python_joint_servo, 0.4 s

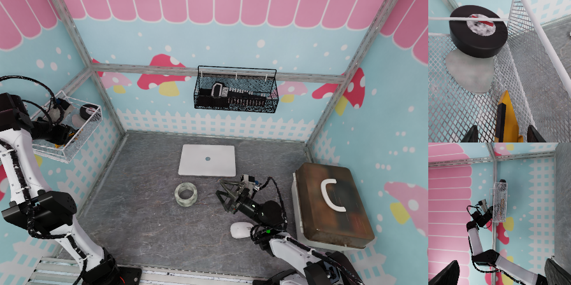R joints 26 73 18 66 -35 99, 265 -68 254, 47 87 16, 3 16 -99, 84. L joints 38 111 140 -82 28 47, 394 507 361, 70 -4 -72, -24 -95 -18, 45. Camera -74 -62 874, 67 4 -74, 8 -100 1
right.servo_j([0.446, 1.274, 0.320, 1.157, -0.619, 1.735])
right.gripper.move(0.084)
left.servo_j([0.656, 1.945, 2.446, -1.433, 0.483, 0.817])
left.gripper.move(0.045)

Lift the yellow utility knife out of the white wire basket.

right.gripper.move(0.085)
left.servo_j([0.649, 1.964, 2.454, -1.452, 0.476, 0.826])
